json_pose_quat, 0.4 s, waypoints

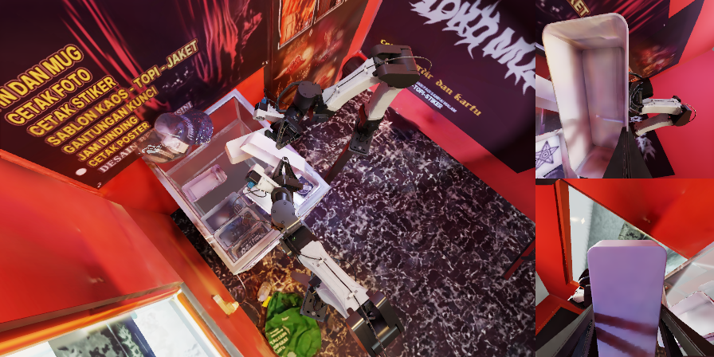R 290 -13 256, 19 98 10, 49 -1 -87, 77. L 242 21 277, 28 -96 -4, -48 -18 86, 2. Camera 196 300 1022, 9 -27 -96, -94 -33 0
{"right": {"position": [0.290, -0.013, 0.256], "rotation": [0.695, -0.664, -0.107, -0.253], "gripper": 0.077}, "left": {"position": [0.242, 0.021, 0.277], "rotation": [0.636, 0.715, -0.093, 0.275], "gripper": 0.002}}

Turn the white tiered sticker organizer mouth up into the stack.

{"right": {"position": [0.288, -0.011, 0.255], "rotation": [0.693, -0.668, -0.108, -0.251], "gripper": 0.092}, "left": {"position": [0.240, 0.021, 0.276], "rotation": [0.639, 0.714, -0.095, 0.269], "gripper": 0.000}}
